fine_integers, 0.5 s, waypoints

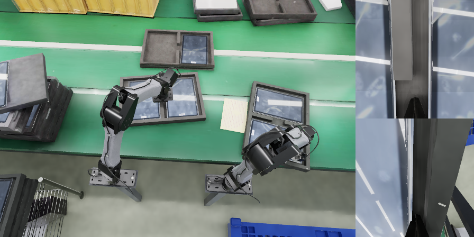R 138 -459 28, 5 1 -100, -98 21 -5, 0. L 427 72 29, 39 6 -92, 14 -99 -1, 0. Camera -195 -30 963, 47 2 -88, 6 -100 1
13827,-45868,2797,-19402,24108,-337,0,42687,7234,2878,-30345,-2059,-6236,0

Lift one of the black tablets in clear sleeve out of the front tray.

13827,-45866,2801,-19401,24108,-345,0,43343,8216,3090,-30129,-2329,-7281,3791
